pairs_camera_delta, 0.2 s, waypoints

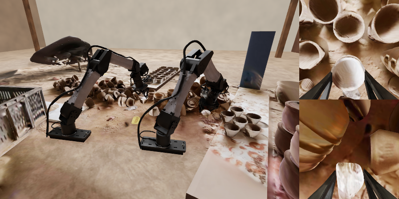R 355 71 1058, -6 67 74, 99 -4 12, 59. L -48 -29 1183, 25 76 60, 74 26 -63, 64. Camera 489, 0 -92 -39

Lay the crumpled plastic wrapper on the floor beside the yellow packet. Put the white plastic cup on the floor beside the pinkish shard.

R: position x=+2 y=-26 z=-23 rotation rx=-1.1 ry=-0.2 rz=+0.5 grip=-6 | L: position x=+3 y=-33 z=-10 rotation rx=+0.4 ry=+0.0 rz=-0.5 grip=-6
